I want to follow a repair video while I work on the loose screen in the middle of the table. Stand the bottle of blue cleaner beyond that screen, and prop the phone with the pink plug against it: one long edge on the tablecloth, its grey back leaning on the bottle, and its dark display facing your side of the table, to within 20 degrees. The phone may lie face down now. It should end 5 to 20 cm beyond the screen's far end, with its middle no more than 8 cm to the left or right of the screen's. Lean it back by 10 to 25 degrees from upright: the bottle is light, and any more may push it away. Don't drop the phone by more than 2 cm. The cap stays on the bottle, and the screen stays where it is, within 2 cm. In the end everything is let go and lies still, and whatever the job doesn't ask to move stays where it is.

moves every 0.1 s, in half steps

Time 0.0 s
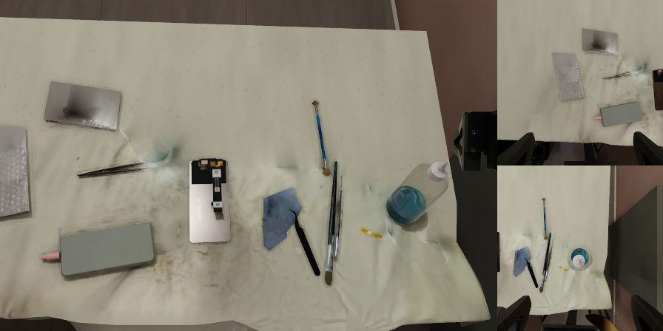C564 R586639330497588547600501504094 L410637324500587548600499503094

R503528494514494502500 L513518496498516502500
R505556491528490506500 L524536489496530503500
R506568487541484507500 L535550482493544505500
R504546501558480507500 L545542480499554506500
R500534516566474504500 L553534483503560504500
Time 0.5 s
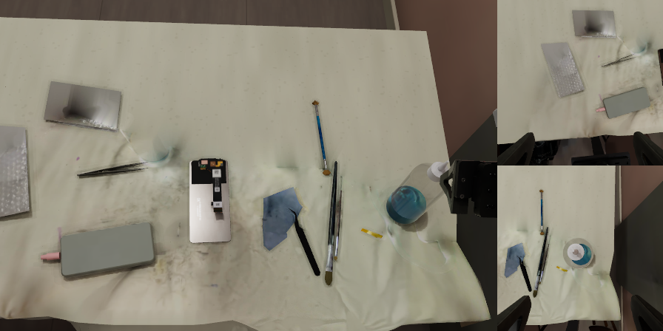C564 R588657323492583555600506505094 L412647322504591540599501487094

R499536520568470505500 L555532483505562505500
R497536522568468505500 L555536483504562502500
R497534520568468503500 L555538483502562502500
R494530517568466501500 L555538483502562502500
R494528513571466499500 L557538481502562502500
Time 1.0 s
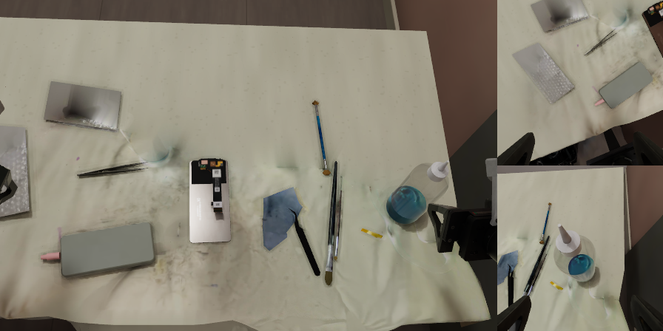C564 R590675321481563575598512516094 L420658319513593533589503455094

R495526511571466497500 L555538479502562500500
R495526509571466497500 L555538479502562500500
R495516507567468495500 L553540479502562500500
R495508507566470492500 L555540477500562500500
R495488509550474490500 L553540477500562500500
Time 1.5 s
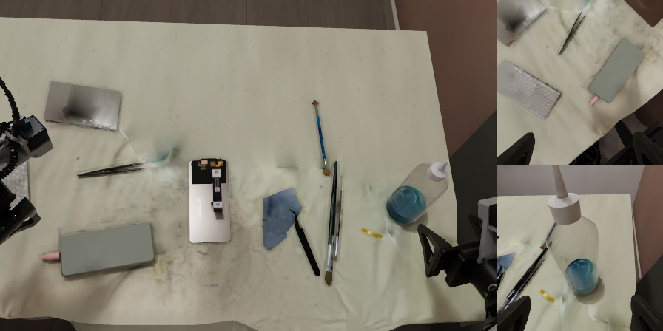C564 R591689319470538588595512528094 L427668316519595523569504427094

R493470509538480487500 L551542476498560500500
R495458509530484486500 L551544476496560498500
R495466505522488489500 L551548476494560497500
R494476501515492494500 L551556476492558499500
R494482499513492496500 L554564475492558499500
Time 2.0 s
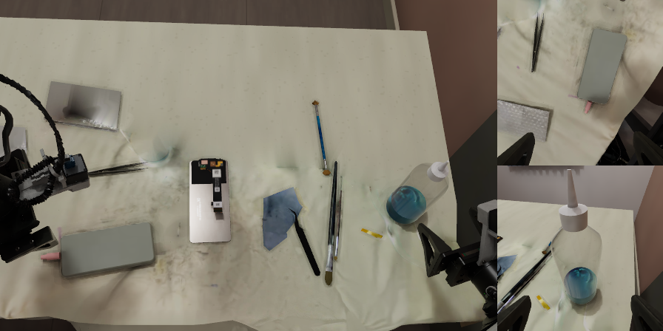C564 R591686321467530589594504533094 L435678313522597513540503409094

R494482499510494497500 L541546479494542497500
R494484499510494497500 L532542486497530496500
R494486499508494497500 L527540491499522496500
R492486499508494499500 L528546487495520495500
R492488497508494499500 L526542487495516495500
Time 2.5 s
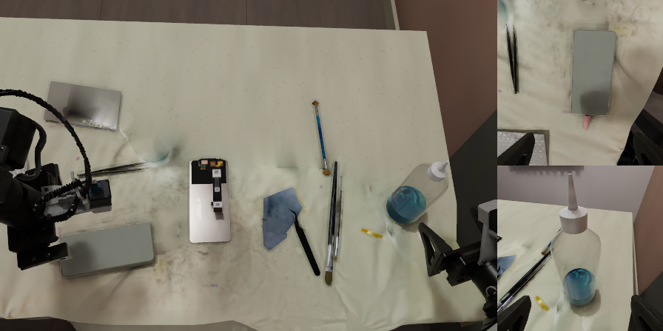C564 R591686321467529590594503534094 L440687312523597508525502403094

R492488497508494499500 L521530491497512496500
R492488499508494499500 L519524490497510496500
R492488497508494499500 L517522490497508496500
R492488497508494499500 L516524488495506495500
R492488497506494501500 L516522486495506495500
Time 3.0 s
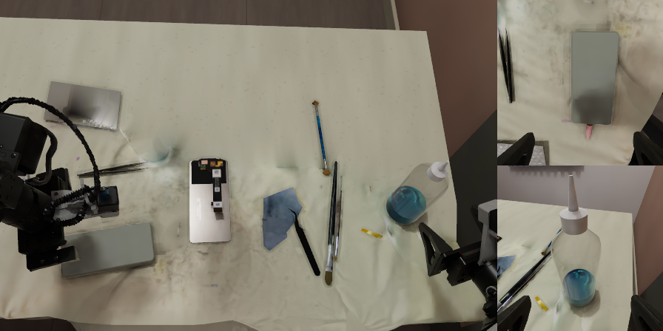C564 R591686321467529590594503534094 L441692312523597509523504403094

R492488497506494501500 L516522486493506495500
R492488497506494501500 L516522486493504495500
R492488497506496501500 L514516486492504497500
R492488497506496501500 L512510483493504495500
R492488497506496501500 L512506483493504495500
